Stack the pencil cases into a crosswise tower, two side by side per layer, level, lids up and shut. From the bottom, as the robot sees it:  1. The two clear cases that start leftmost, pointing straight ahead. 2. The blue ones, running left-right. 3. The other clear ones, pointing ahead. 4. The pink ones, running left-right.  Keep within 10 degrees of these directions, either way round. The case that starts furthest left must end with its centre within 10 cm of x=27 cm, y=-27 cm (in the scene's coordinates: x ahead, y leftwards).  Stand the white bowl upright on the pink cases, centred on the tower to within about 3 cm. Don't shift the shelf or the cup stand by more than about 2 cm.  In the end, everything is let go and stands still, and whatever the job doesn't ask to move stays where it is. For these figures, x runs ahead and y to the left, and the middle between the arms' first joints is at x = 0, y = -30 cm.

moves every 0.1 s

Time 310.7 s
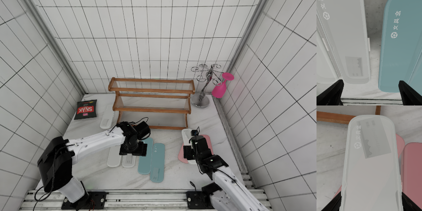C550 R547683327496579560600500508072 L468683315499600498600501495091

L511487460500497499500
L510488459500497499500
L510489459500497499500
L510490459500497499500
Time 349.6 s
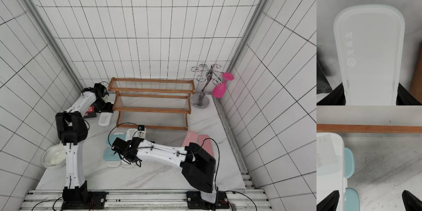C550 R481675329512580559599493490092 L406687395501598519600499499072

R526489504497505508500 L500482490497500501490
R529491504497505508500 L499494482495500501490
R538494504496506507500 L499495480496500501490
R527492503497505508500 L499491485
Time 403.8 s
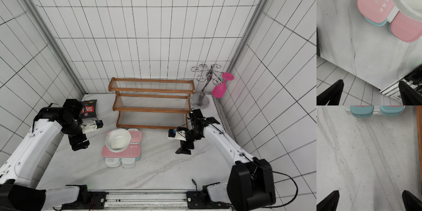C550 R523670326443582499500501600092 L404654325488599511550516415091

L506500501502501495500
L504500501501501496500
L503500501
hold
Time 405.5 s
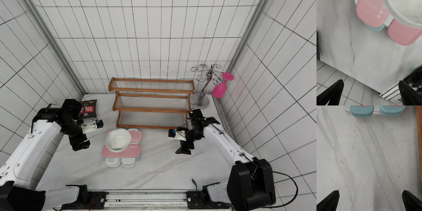C550 R523670326443582499500501600092 L406654325492599512549515414091

done
